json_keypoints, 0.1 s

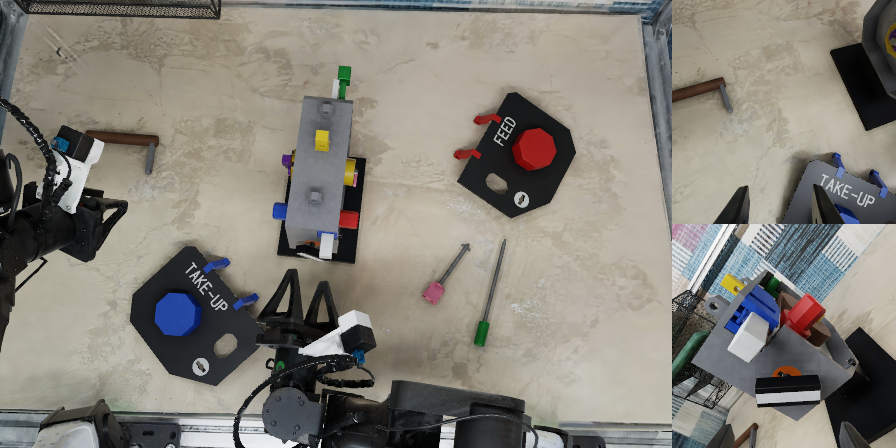R 216 26 146, 100 -10 -1, -7 -64 -76, 61. L 301 286 212, 56 -35 -75, -41 -90 12, 33. Camera 33 -11 1002, 30 0 -95, 3 -100 1
{"right": {"points": [96.1, 37.7, 146.9, 218.3, 52.2, 176.6, 212.7, 0.2, 114.7]}, "left": {"points": [234.3, 328.8, 302.3, 290.3, 262.4, 215.4, 311.8, 310.3, 208.8]}}

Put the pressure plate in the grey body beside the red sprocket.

{"right": {"points": [107.9, 36.4, 144.7, 230.0, 56.1, 178.0, 225.0, -2.6, 110.3]}, "left": {"points": [234.4, 329.1, 302.3, 290.4, 262.7, 215.4, 311.9, 310.5, 208.8]}}
